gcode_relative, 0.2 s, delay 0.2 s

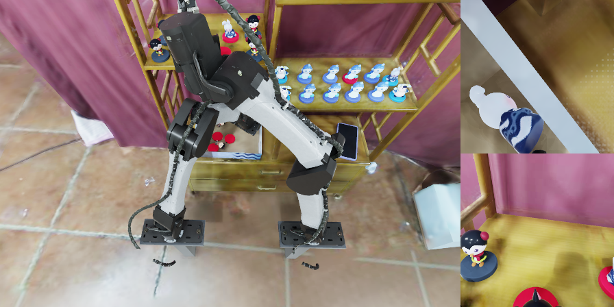R 319 118 509, 97 19 -18, 19 -98 3, 23. L 433 -53 20, 33 -36 -88, -64 -76 7, 0. Camera -196 17 839, 52 3 -85, 2 -100 -2

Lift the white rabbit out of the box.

T1 G91 G1 X8.6 Y0.6 Z-1.5 A0.0 B0.0 C0.0 S19.7
T2 G91 G1 X1.8 Y5.7 Z0.1
